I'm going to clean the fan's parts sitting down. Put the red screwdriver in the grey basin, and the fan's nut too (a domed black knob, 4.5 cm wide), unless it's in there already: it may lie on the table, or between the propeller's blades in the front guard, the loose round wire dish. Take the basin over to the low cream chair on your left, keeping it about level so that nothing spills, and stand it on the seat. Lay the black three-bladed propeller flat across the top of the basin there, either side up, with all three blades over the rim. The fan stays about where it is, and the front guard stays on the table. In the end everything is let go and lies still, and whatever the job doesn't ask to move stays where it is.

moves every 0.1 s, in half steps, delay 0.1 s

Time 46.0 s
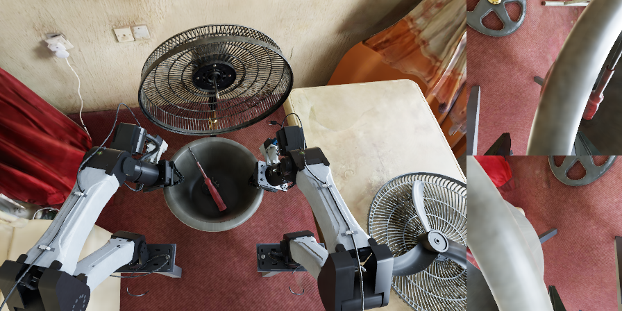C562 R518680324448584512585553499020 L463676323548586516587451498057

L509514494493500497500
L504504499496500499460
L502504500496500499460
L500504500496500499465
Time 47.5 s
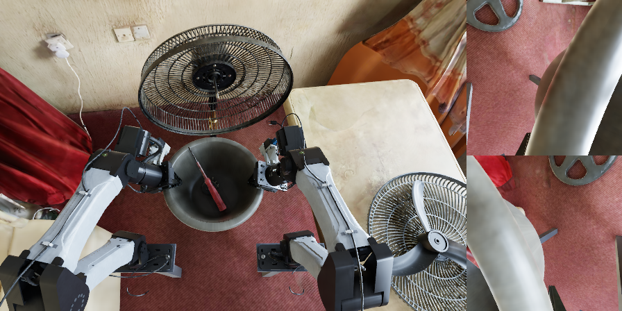C562 R517679324447584512584554499031 L464678322549586515586450503019

R502500502502500498540 L502502500502508500490
R509504503501502494516 L504498499500506498490
R511506504501502492508 L506496501
R513506504503502491500 L506496501
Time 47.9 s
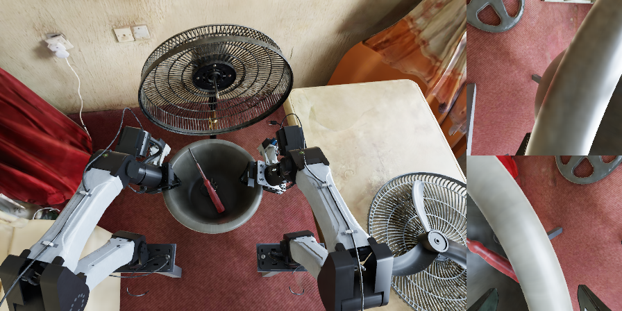C562 R516679323444582511582557499073 L463679322548586514587451502019

R513508504503502491500 L506494501
R513508504503502491500 L506494501
R515508504502502489500 L506494501
R529472505507504491500 L506494501
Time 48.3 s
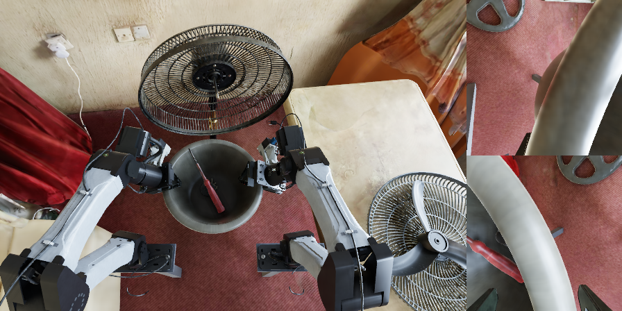C562 R516678324443582511582557499073 L463679322548586514587451502019

R544436509515504491500 L506494501
R575410511518510487500 L506494501
R597402508518514485500 L506494501
R615430507512528478500 L492504503
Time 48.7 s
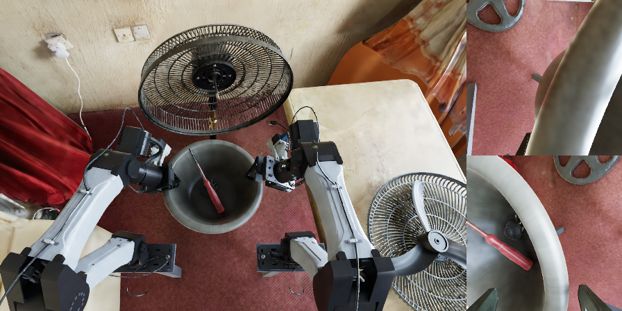C562 R525666323445582515582557491073 L463679322548587514587451501019

R623456509508538474500 L481514505501500496490
R626484501499548470500 L459536507501496496490
R629498492495554468500 L442554506501492496490
R625512481486558468500 L424572507501486496490
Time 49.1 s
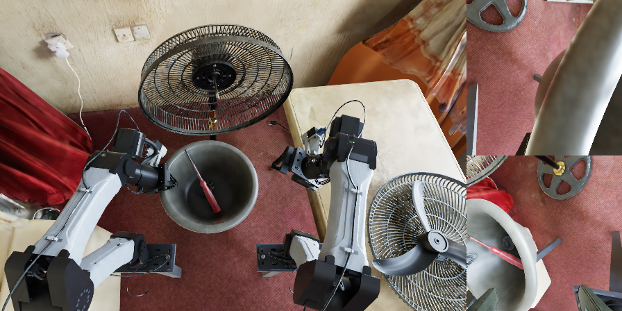C562 R543660325456584530579552469073 L457684323548587515587451505019

R621516469479562471500 L414580505503484495490
R617520462473564474500 L404586498503480495490
R616522456470568477500 L401588493503478495490
R615522450466568479506 L402588484505476495490
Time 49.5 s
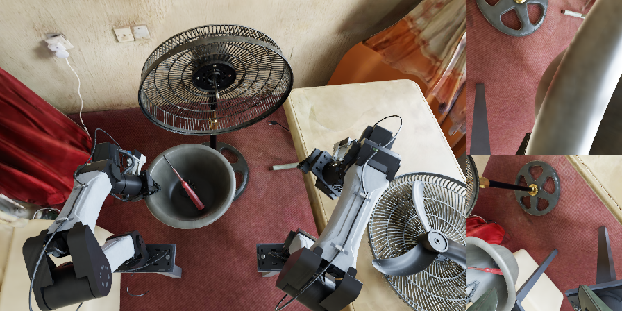C562 R559662322473590535567544440073 L439700324544587523585451520019

R614522446464568482506 L403586476505472495490
R620512443462568482506 L405584468505468493490
R624504440462568480500 L404582462505464493490
R637494434462570480500 L405576453505460493490
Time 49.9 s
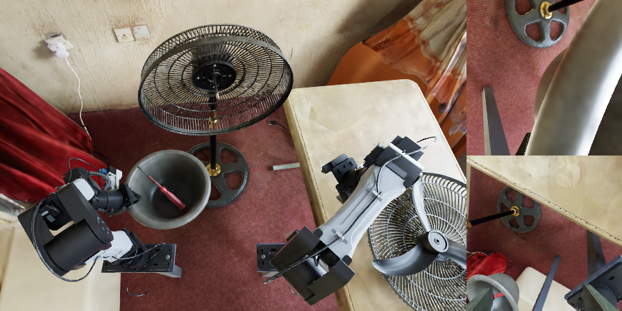C562 R576664316488595530542532415082 L420715320538586534578451539019

R646488428460570480500 L406570447505454493490
R659484424460570480506 L405560441505450495490
R663482419460568480506 L404552437505444495490
R662488415460568480500 L401540434506442497490
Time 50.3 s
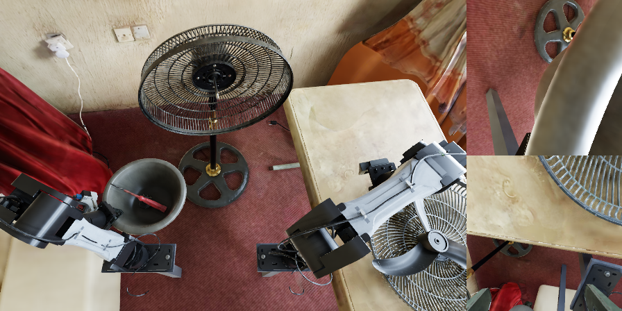C562 R600661309502598520509520402087 L402728310527586544560449562019

R658494414460570480500 L391528434506440499490
R646504416462572480500 L386518428506438501490
R637508413462574480500 L387514422506436501490
R625516412462574480500 L394508413506434501490
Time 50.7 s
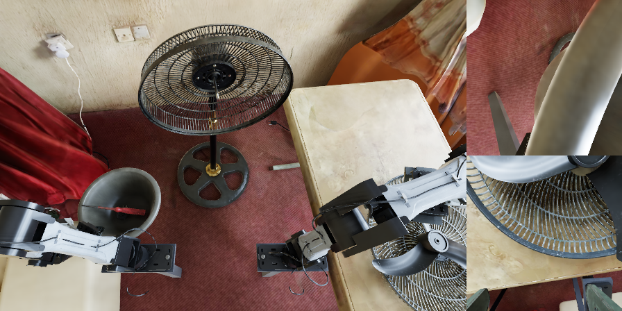C562 R624662301513599506476509403087 L385733297510586551536450579019

R619520411460576482500 L398506404508432499490
R608530410461576484500 L401502395508430499490
R604534411461576484500 L404502389508430499490
R589540414463568486500 L409504384508432499490
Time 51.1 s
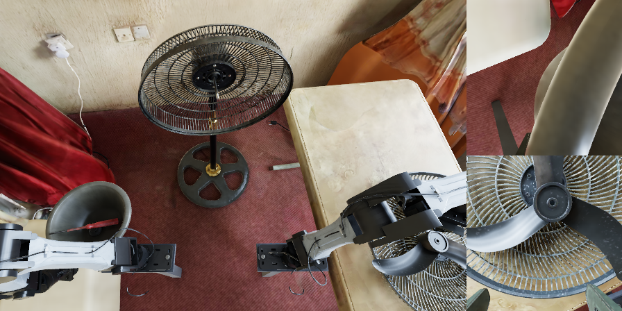C562 R641668294516598489445500417087 L369735279490586551506449586019

R576542420463562486500 L412506379508432501490
R551540432468546489500 L418512376508434501490
R537536441472534491500 L423514373510436500490
R522518450476522492500 L433528384510444500490
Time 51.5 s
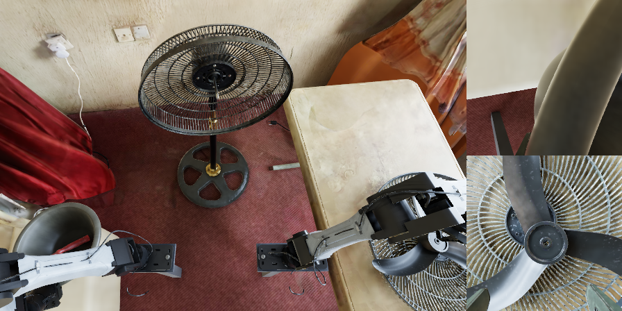C562 R651676288516596479427497432087 L357738258474585545477449583019

R508508454477514496500 L441538392508450501490
R501508457478510500500 L458554422508460501490
R499508460478508500500 L472564442508470501490
R499508462478506500500 L484564466510480500490
